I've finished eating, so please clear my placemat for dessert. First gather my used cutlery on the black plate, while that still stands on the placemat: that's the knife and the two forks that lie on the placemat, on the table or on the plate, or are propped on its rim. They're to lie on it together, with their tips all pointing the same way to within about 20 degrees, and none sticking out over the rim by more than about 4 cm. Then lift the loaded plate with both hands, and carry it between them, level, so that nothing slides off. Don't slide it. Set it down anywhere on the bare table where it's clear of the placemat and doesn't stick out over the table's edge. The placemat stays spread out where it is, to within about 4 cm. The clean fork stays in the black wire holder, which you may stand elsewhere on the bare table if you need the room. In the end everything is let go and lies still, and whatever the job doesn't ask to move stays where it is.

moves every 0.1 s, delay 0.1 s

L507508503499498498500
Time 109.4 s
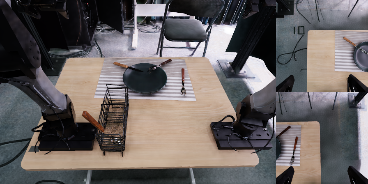C548 R603565395498587550600501501095 L427565389499587549600500504095

L515516507498497497500
L528531514495492493488
L536539521494487489488
L541546527491479487483
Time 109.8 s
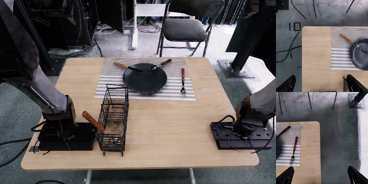C548 R603565395498587550600501501095 L434573390503590543600495504087

L542550531488473485490
L544552533486468487485
L544553532485465488490
L546553530484463491485
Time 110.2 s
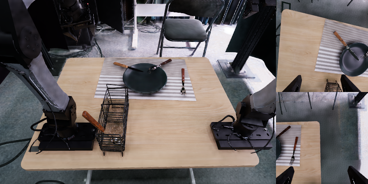C548 R603565395498587550600501501095 L449590398508596527596485524067

L546554529484462494490
L546552529485463498485
L546547531488464501490
L544543530492468503486
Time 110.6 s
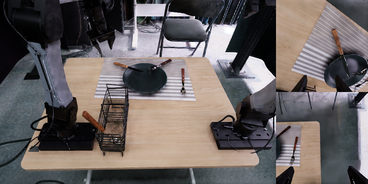C548 R603565395498587550600501501095 L465611406506600508583490555048

L541542527493472504491
L529532520496478504492
L520523516498483504500
L508509509500489503500
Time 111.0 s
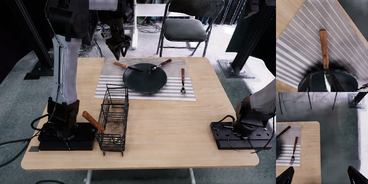C548 R603565395498587550600501501095 L478624414503600500570498571036

L502501506500493503500
L498499503500495502500
L497499502500497502500
L496501500499498503500
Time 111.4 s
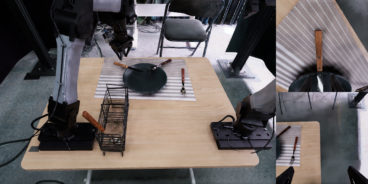C548 R603565395498587550600501501095 L481626416503600501564497577034

L497501500499498503500
L497501499499499502500
L497501498
L498501498
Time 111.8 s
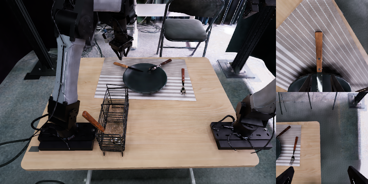C548 R603565395498587550600501501095 L481626417502600502563498578034

L499501498
hold
hold
hold
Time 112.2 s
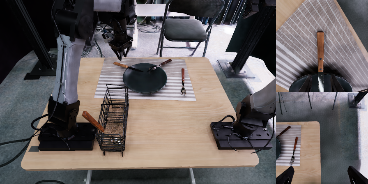C548 R603565395498587550600501501095 L480626416501600501563499578034

hold
L500511499
L500522499
L500530499
L501532500
L502527502
L502522503
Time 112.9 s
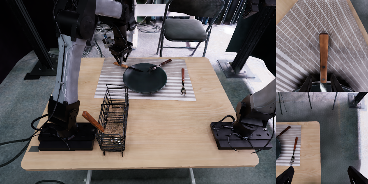C548 R603565395498587550600501501095 L480633415500600499563501578034

L502514503
L502509502
L501505501
L501505499
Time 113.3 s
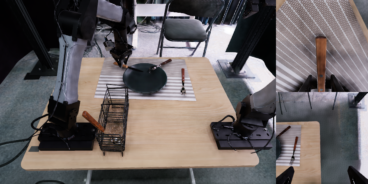C548 R603565395498587550600501501095 L480637416501600500563499578034

L500504498
L500502499
hold
hold
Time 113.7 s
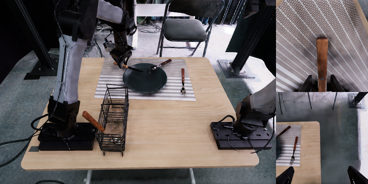C548 R603565395498587550600501501095 L480638416501600500563499578034

hold
L500499499499500500467
L501499499499500500467
L501499500500500500487
L501500500500500500488
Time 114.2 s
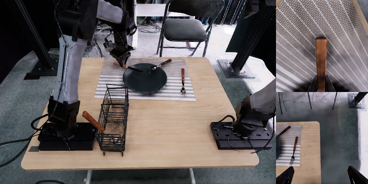C548 R603565395498587550600501501095 L480638416501600500563499578014

L501483501501500499488
L501466502503500499488
L508456495504505499490
L514450487506511499490
L524458474508528500490
L531468466510542501490
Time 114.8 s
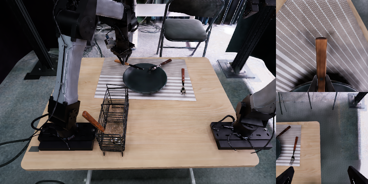C548 R603565395498587550600501501095 L483631413501600501567499574014

L532483460511553503490
L532490463512557504490
L531498471512550503490
L531501478512542501490
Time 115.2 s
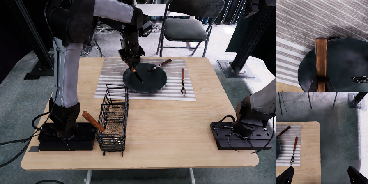C548 R603565395498587550600501501095 L494629397499600505595500532014

L520513491510527500490
L510523501507515499490
L504518509506506498490
L503513513505503498490
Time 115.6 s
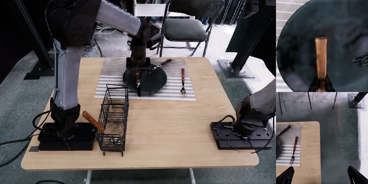C548 R603565395498587550600501501095 L500635389499600509600501504014

L503507512505501498490
L501503510504501499490
L499500508503501499514
L499500507502501499510
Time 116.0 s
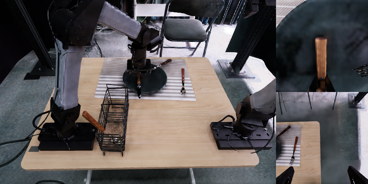C548 R603565395498587550600501501095 L501638391500599512600500503014

L498500506502501499508
L498500506
L498500505
L498499504
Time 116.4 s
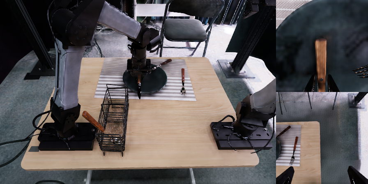C548 R603565395498587550600501501095 L501638391501599512600499502023

L499499502
hold
hold
hold
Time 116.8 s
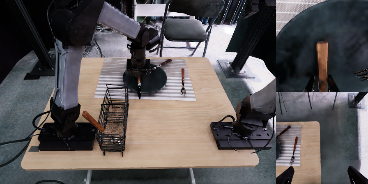C548 R603565395498587550600501501095 L501638392501599513600499502023

hold
L500498500500499500477
L500498500500499500477
L500499500500500500487
L500499500500500500487
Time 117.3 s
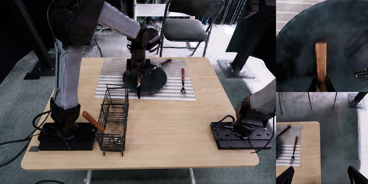C548 R603565395498587550600501501095 L501638392501599513600499502014

L501491503501499500487
L501484505502499499490
L500488509
L501492514503499499490
L502496513503499499490
L504499510503500499490
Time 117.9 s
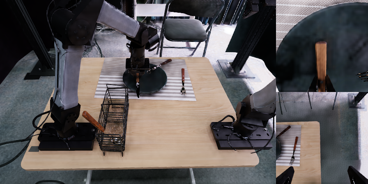C548 R603565395498587550600501501095 L499638393500599513600500503014

L505500507
L505500506
L505500505501501499514
L505501505501501499510
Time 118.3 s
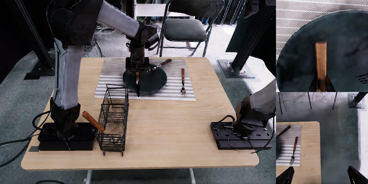C548 R603565395498587550600501501095 L499637394500599515600500504014

L504501504501500500508
L504501504
L502500502
hold
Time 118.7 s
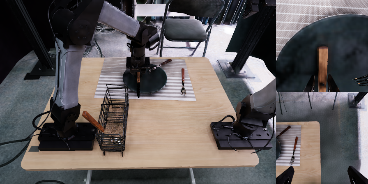C548 R603565395498587550600501501095 L500638396500599516600499503024

hold
hold
L501497493501500499500
L502494488502500498500
L501500482501500499500
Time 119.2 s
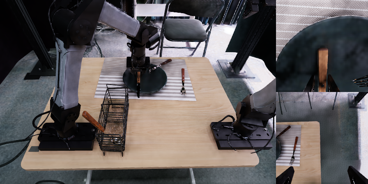C548 R603565395498587550600501501095 L500638396500599516600499503024

L499505477499500500500
L499502483
L499498490
L499495495
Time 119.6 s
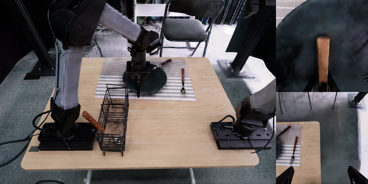C548 R603565395498587550600501501095 L500640391499599514600501503024

L499494496
L499494495
L499494495
L499495495
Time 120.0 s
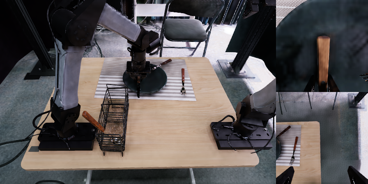C548 R603565395498587550600501501095 L500640391499599515600500503024

L500497497
L500500497
hold
hold
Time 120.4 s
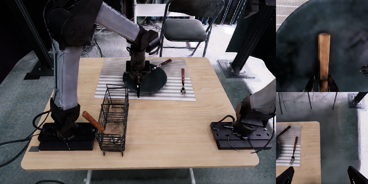C548 R603565395498587550600501501095 L500639390500599516600499504024

hold
hold
hold
L501500500500500500477
L501499500500500500477
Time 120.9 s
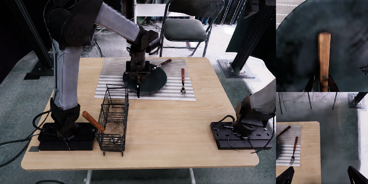C548 R603565395498587550600501501095 L500639390500599516600499504019

L500500500500500500488
L500500500500500500488
L500486501501500499488
L501472502502500498490
L501461508503500498490
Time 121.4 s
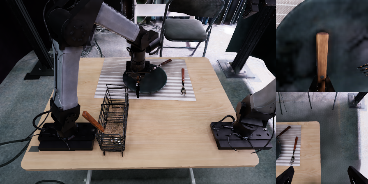C548 R603565395498587550600501501095 L500639390500599516600499503013

L502454515505500498490
L501467534515500500490
L497483548523500502490
L494507549522500504490
